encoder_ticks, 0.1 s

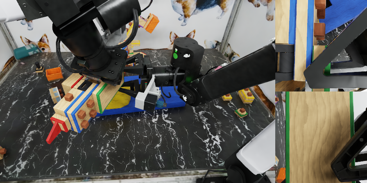R joints 30 83 31 54 -60 -89, 216 -1 221, -4 100 1, -1 -1 100, 64. L joints -66 91 96 -74 -21 -38, 188 11 243, 46 -19 -87, -41 -91 -2, 40. Camera -158 -35 505, 74 -4 -67, -6 -100 0
2386,2990,2397,2663,1363,1033,64,1293,3079,3144,1211,1814,1617,40

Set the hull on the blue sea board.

2386,2990,2397,2663,1363,1033,24,1293,3075,3132,1223,1819,1628,40
